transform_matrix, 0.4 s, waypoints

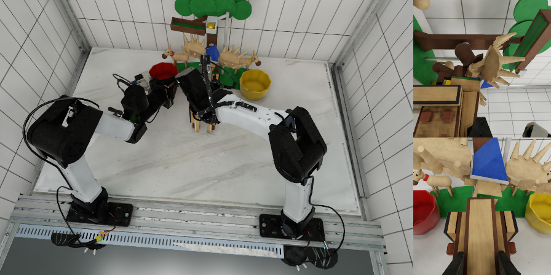R 424 0 184, 87 -2 -50, -2 -100 0, 31. L 425 100 194, 85 -52 0, 1 1 100, 0. Camera -147 -41 847, 48 3 -88, 7 -100 1
right matrix: 0.495 -0.017 0.869 0.424 -0.007 -1.000 -0.016 0.000 0.869 0.002 -0.495 0.184; gripper: 0.031
left matrix: 0.524 0.008 0.852 0.425 0.852 0.012 -0.524 0.100 -0.014 1.000 -0.001 0.194; gripper: 0.000

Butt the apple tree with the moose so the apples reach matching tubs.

right matrix: 0.495 -0.023 0.869 0.410 -0.007 -1.000 -0.023 -0.003 0.869 0.005 -0.495 0.187; gripper: 0.000
